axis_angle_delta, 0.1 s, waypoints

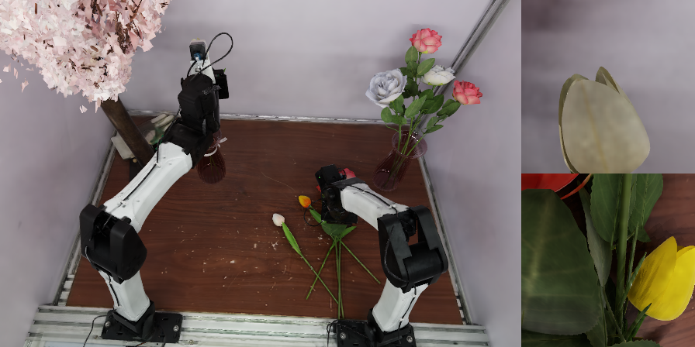R 334 -245 31, 17 -28 -95, -15 -95 25, 22. L 543 160 435, 99 15 3, 15 -99 2, 2. Camera -91 4 959, 53 1 -85, 4 -100 1

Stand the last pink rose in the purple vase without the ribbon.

right position: 0.1 -0.3 -0.8; rotation: -0.50 0.66 0.56 1.0; gripper: 2.2
left position: -0.6 0.8 -0.9; rotation: -0.29 -0.95 -0.13 5.0; gripper: 0.0
